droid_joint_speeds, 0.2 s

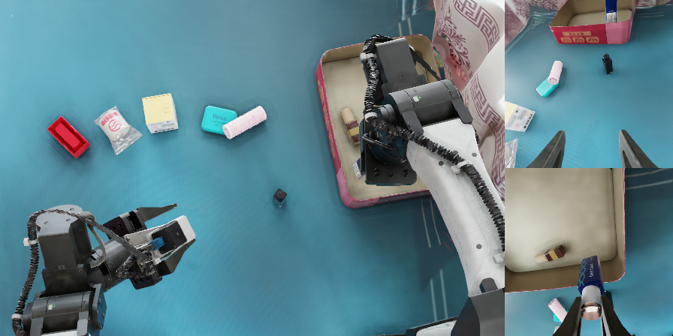R joints 11 91 72 -68 -2 105, 281 -169 131, 4 4 -100, -100 6 -4, 18. L joints 4 47 16 -20 49 59, 205 117 107, 46 -73 -51, -89 -40 -23, 51. Camera 60 19 1058, 23 -1 -97, -6 -100 0

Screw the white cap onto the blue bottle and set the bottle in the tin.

[0.00, 0.04, -0.20, 0.22, 0.00, 0.01, 0.95, 1.06, 0.36, 0.47, -1.70, -0.27, 1.70, 0.45]
